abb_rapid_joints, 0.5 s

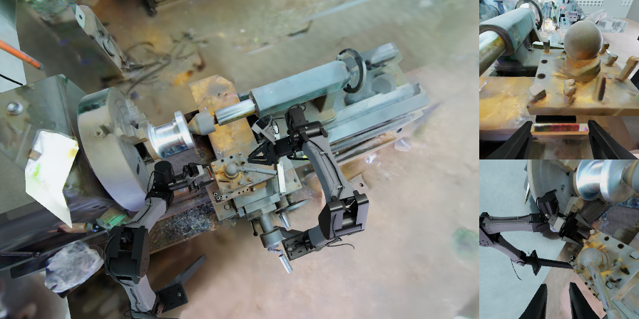R joints -7 102 85 -72 -67 -30, 347 -192 1306, 12 92 -38, 46 -39 -80, 26. L joints -25 130 72 20 59 33, 387 -26 1128, 0 -94 -33, -100 0 1, 63. Camera 172 -91 2098, 23 -7 -97, -35 -94 -1
T_ROB_R: MoveAbsJ [-7.1,102.2,85.0,-71.9,-67.0,-30.0], vmax, fine, tool0;
T_ROB_R: g_MoveTo 26.3;
T_ROB_L: MoveAbsJ [-25.1,129.5,71.7,20.1,59.0,33.3], vmax, fine, tool0;
T_ROB_L: g_MoveTo 63.1;

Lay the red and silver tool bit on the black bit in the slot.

T_ROB_R: g_MoveTo 27.3;
T_ROB_L: MoveAbsJ [-25.4,134.2,71.8,31.0,60.5,28.0], vmax, fine, tool0;
T_ROB_L: g_MoveTo 45.0;
